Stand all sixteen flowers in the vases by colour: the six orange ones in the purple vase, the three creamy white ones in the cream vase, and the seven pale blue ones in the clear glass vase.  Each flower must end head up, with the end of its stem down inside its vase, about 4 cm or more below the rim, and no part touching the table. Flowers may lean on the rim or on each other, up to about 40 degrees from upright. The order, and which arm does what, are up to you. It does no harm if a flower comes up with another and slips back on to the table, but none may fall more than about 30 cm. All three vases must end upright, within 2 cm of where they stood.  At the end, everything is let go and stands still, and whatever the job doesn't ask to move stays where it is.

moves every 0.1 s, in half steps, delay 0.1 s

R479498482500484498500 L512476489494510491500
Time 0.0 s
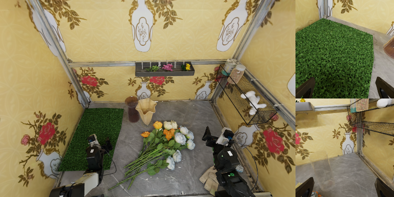C546 R593660343527500596596509473095 L422695349482534592593477527095

R461496466499470496500 L523450478489522480500
R427494437496444493500 L544404463481538465500
R400500419491426488500 L560386451470552452500
R377518408481410482500 L580398431453564441500
R366530405476402477500 L598424412441574434500
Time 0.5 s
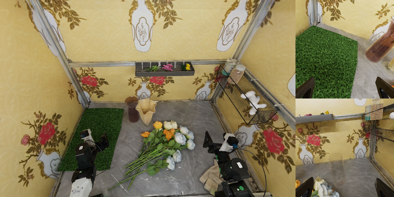C546 R584653332503492600600508498095 L424673346500534594593465513095

R363530401474400476500 L608438402437578433500
R368520396478402478500 L613430399442580432500
R381518401481410482500 L607426404452572436500
R395514408486418485500 L599422408459564440500
R415508420491432488500 L585432416467554448500
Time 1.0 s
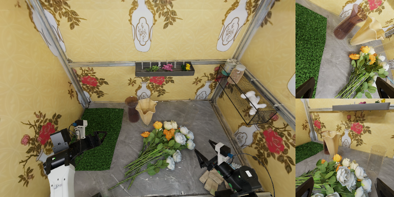C546 R564655316450504586586499550095 L437654336548551572577437493095

R429500429494444491500 L571436427475544457500
R453498452497464495500 L552458444484530469500
R475498473497480497500 L537472458492518477500
R491502490497492497500 L524482472498510484500
R497500495 L515482484502506489500
